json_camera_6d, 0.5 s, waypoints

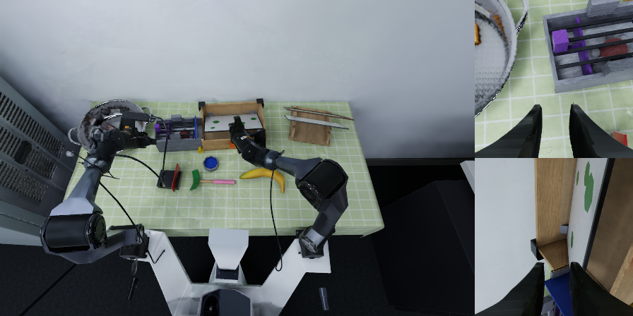R -16 -114 951, -34 -47 81, 10 84 53, 17. L -333 -70 881, 5 -11 99, 99 11 -4, 20. Camera 938, 2 -46 -89
{"right": {"position": [-0.016, -0.114, 0.951], "rotation": [0.937, -0.258, 0.236, 0.098, 0.842, 0.531], "gripper": 0.017}, "left": {"position": [-0.333, -0.070, 0.881], "rotation": [0.107, -0.987, -0.116, 0.993, 0.112, -0.038], "gripper": 0.020}}

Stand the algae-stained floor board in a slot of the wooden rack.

{"right": {"position": [-0.015, -0.101, 0.981], "rotation": [0.966, -0.156, 0.204, 0.030, 0.858, 0.513], "gripper": 0.018}, "left": {"position": [-0.333, -0.070, 0.881], "rotation": [0.107, -0.988, -0.116, 0.993, 0.112, -0.038], "gripper": 0.020}}
